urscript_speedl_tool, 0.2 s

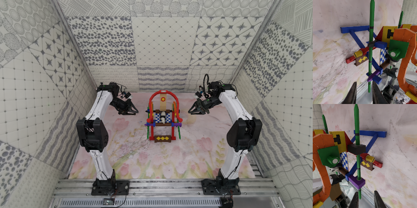R 221 673 491, -70 71 -1, 71 70 1, 24. L -129 675 490, 72 70 0, 70 -72 0, 24. Camera 881, 0 77 64, 100 0 0

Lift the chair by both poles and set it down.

speedl(in_tool([0.000, 0.000, 0.000, 0.00, 0.00, 0.00]), a=5) # right
rq_move(187) # right
speedl(in_tool([-0.003, 0.004, -0.003, 0.00, 0.00, 0.00]), a=5) # left
rq_move(186) # left
